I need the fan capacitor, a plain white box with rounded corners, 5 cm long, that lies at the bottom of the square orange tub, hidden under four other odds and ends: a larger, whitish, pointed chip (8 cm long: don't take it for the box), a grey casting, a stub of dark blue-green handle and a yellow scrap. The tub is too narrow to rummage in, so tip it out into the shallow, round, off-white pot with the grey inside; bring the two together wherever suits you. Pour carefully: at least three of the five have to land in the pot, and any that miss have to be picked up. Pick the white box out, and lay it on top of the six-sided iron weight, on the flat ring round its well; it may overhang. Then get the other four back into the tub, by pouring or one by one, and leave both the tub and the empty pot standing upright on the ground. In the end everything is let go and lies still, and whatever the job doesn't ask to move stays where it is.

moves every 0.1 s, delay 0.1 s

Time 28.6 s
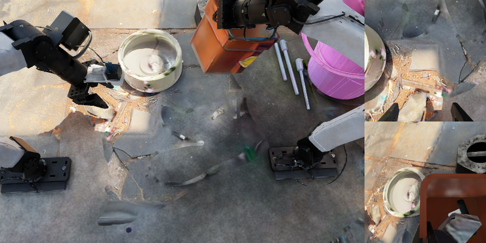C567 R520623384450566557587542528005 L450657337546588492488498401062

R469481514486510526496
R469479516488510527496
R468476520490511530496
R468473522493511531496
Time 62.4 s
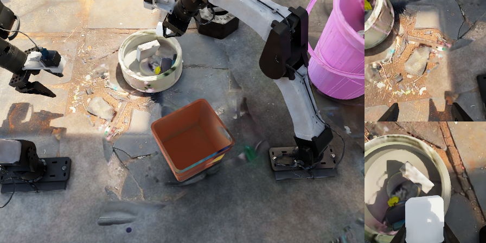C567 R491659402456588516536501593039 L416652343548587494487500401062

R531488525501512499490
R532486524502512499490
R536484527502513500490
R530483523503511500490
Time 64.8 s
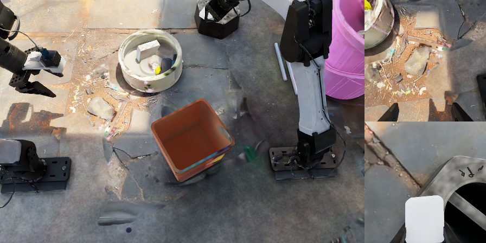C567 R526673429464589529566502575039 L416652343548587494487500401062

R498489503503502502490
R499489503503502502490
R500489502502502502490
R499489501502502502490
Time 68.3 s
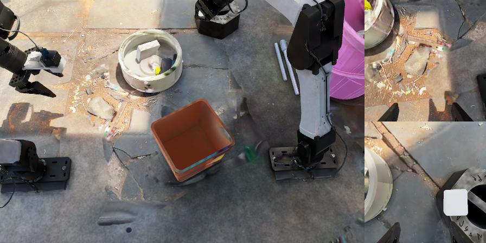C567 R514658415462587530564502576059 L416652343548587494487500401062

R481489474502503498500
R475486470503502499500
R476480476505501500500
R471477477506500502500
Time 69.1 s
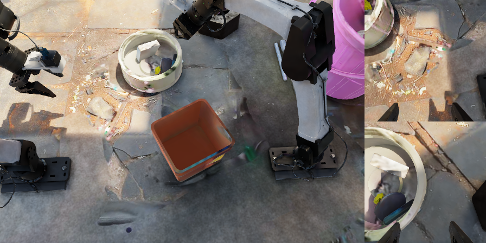C567 R498660399462588528562502579059 L416652343548587494487500401062

R473482478505499503500
R469484475505498503500
R474484479505499503500
R474486477505498503500
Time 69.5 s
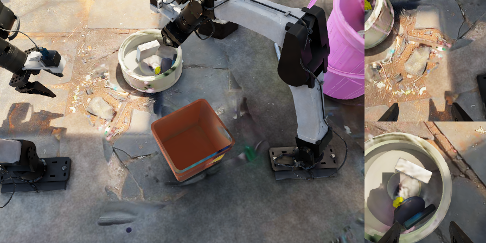C567 R489660392460587527558502581059 L416652343548587494487500401062

R474488477505498503500
R470490474504498503500
R474488478504498503500
R473491478504498503500
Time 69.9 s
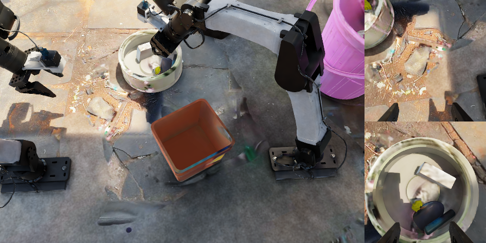C567 R481660383457586526554502584059 L416652343548587494487500401062

R473494478504498503500
R470497476504498503500
R474499479503498503500
R476505483503498502500
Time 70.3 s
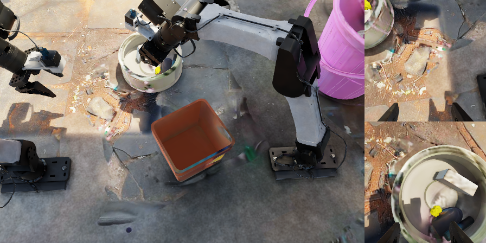C567 R472659374452584525550502587059 L416652343548587494487500401062

R481509488
R483512491502500500500
R485512490
R487510491502500500500
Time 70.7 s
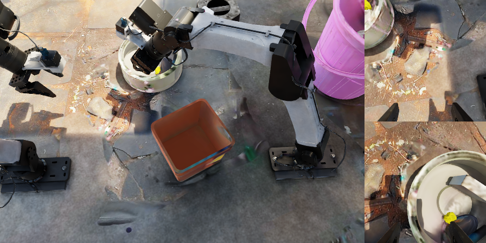C567 R468662371451584524548503588059 L416652343548587494487500401062

R488507493
R490505495
R490506495503500500500
R491507495
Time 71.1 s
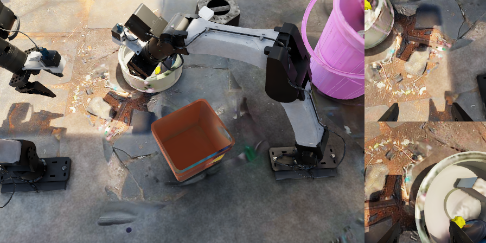C567 R466663369450583524547503588059 L416652343548587494487500401062

R491507494
R493506495
R495505496
R497504498
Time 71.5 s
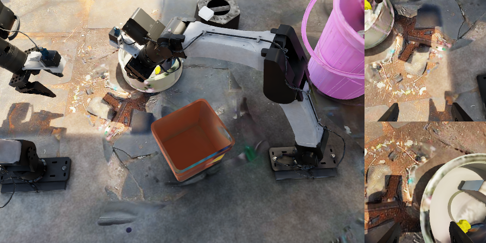C567 R464664368450583524546502589059 L416652343548587494487500401062

R498503499
R498504499
R498504499
R498503499
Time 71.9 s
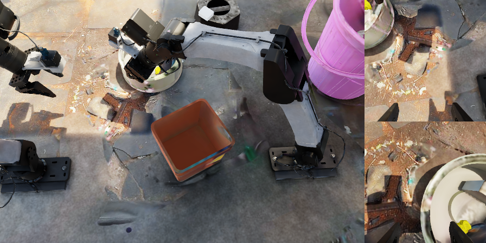C567 R464664368450583525547502588059 L416652343548587494487500401062

R499503499
hold
hold
hold
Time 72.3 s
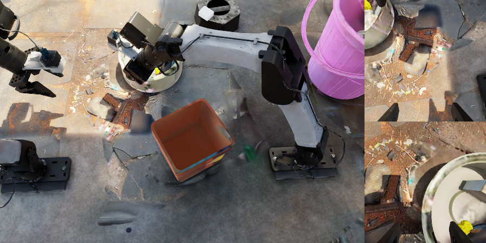C567 R464665368451583526548500588059 L416652343548587494487500401062

hold
hold
R494513502
R488526504
R487529504
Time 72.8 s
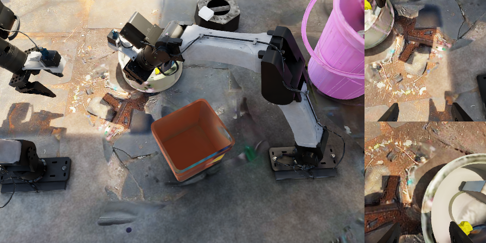C567 R462670369451583526548500588059 L416652343548587494487500401062

R486534505499499500491
R484532506500499502491
R484523507501499503494
R485518506501499503500
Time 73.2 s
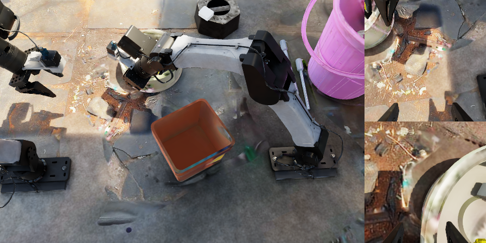C567 R459682370453584526548500588051 L416652343548587494487500401062

R487513505501499503500
R489504504501499503500
R492504502
R495505500499499501460
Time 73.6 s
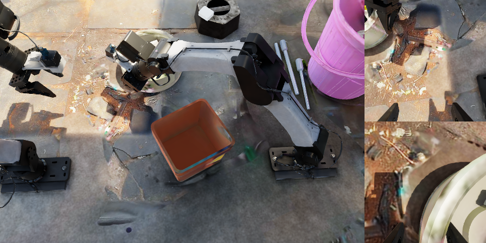C567 R457683372451583528548499588051 L416652343548587494487500401062

R497505499498499500460
R497507495497498500468
R499510493496499499485
R499510493496498499485
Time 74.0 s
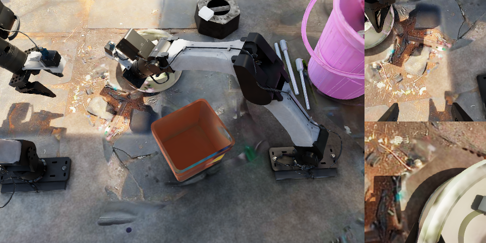C567 R456682373450581530549498587015 L416652343548587494487500401062

R499510493496498499485
R499510493496499499490
R499510493497498499490
R500498493497498499490
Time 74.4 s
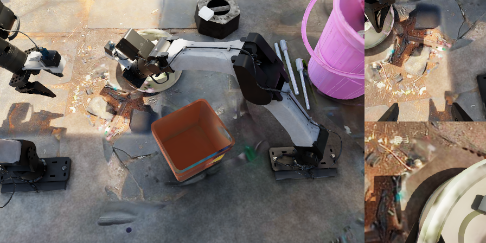C567 R456682373450581530549498587015 L416652343548587494487500401062

R500487493497498499490
R500478493497498499490
R500468493498498499490
R500468494
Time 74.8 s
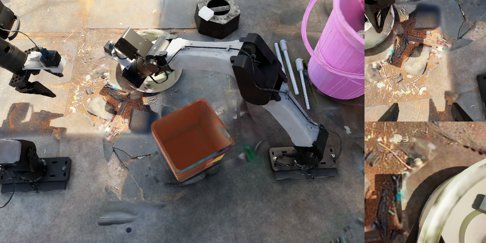C567 R456682373453584527550500587015 L416652343548587494487500401062

R500468495
R499469496501498502490
R498467499503498504490
R497466500503498504490
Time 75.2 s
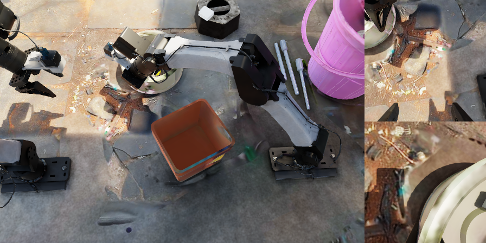C567 R457682371454586525549501587014 L416652343548587494487500401063

R496466500504498504490
R496467500504499504490
R496468502504499505490
R495469504505500506490
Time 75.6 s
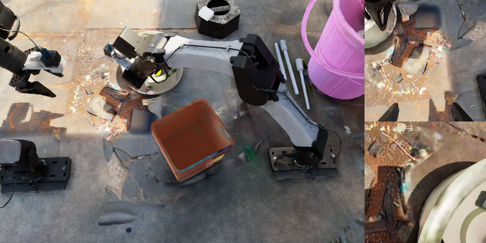C567 R458682370455587523548502588014 L416652343548587494487500401063

R495470505505500506490
R494471505505500506490
R493474508505500506490
R493477511506501506490
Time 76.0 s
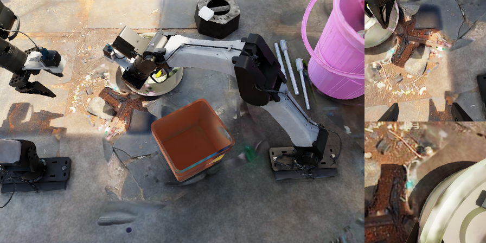C567 R458680367455587520546504589014 L416652343548587494487500401063

R494480514507502506490
R494482514507502505490
R495485514506502504490
R496489513506502503490
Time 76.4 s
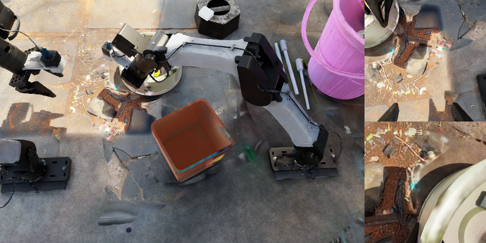C567 R457677368452585521546504589014 L416652343548587494487500401063

R497493512505502502490
R498495509504501501490
R499496506503501501490
R499497504
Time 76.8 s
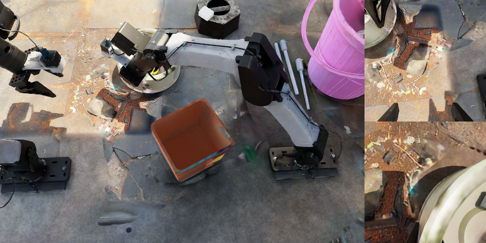C567 R456675369451584524547502588014 L416652343548587494487500401063

R499499502
hold
hold
hold
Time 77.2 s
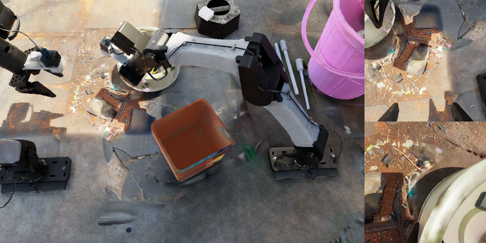C567 R456675370451583525547502588014 L416652343548587494487500401063

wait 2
R509490489497502498490
R517481478493506495490
R525464466491509495490
R531451457489511494490
R530445449489511495490
R529445445489511496490
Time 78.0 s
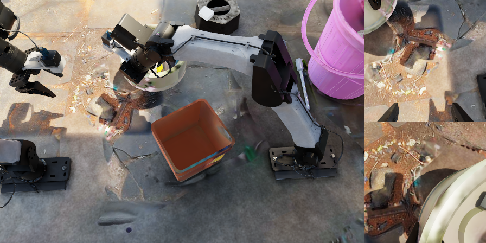C567 R461659362453585524554506584014 L416652343548587494487500401063

R531453445488511495490
R535464447487512493490
R538473448487514491490
R540478449486514489490
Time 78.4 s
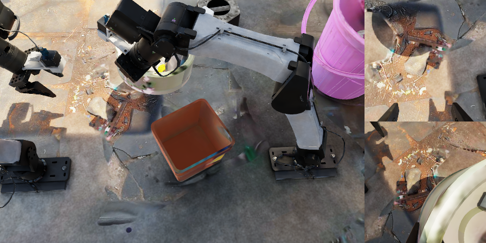C567 R466633345449583523559515579014 L416652343548587494487500401063

R541480447486515490490
R541479446486515491490
R539482443486517494490
R537485442485519496490
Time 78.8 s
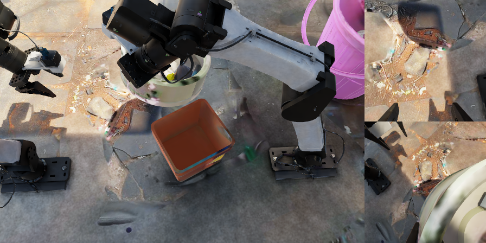C567 R473616329445581521566526571014 L416652343548587494487500401063

R527495447484518498490
R518504453483517499490
R509514466485514497490
R500519468482514498490
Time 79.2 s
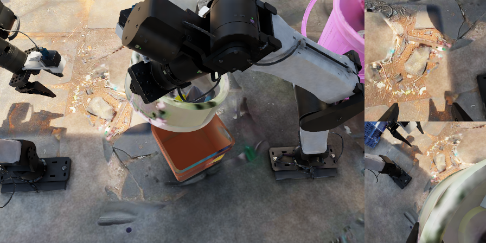C567 R478606314439577518569541560014 L416652343548587494487500401063

R493520465480514500490
R486516463476514503490
R480510462474513506490
R476505469474511508490
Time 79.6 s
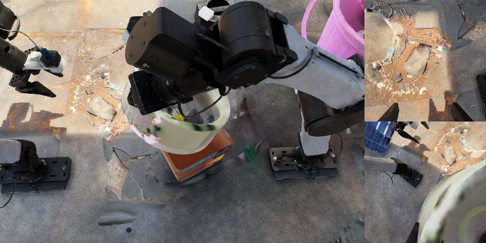C567 R477604307434574515571553547014 L416652343548587494487500401063

R472500475474510511490
R470499480475508512490
R470497481475506514490
R474496484474505515490
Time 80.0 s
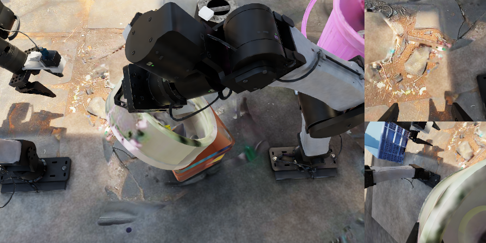C567 R472596305423563513563572528014 L416652343548587494487500401063

R477494487474504516490
R481491490473503518490
R482488493473503521490
R486487498473503522490
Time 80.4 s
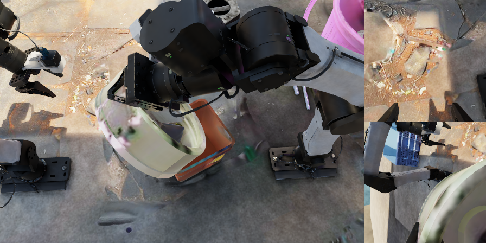C567 R473592305416553511554583515014 L416652343548587494487500401063

R488485499474502524490
R491485499475501524490
R493485499476500525490
R495486499476499525490
